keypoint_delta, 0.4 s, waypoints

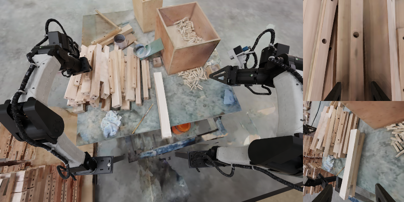R 282 469 293, -70 61 36, 71 66 26, 60. L -332 586 401, 8 92 39, 97 -15 17, 43. Camera 735, 2 93 36, 100 -2 0

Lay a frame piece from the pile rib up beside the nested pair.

R500500500497497499503503501 L500519510498498501506498504
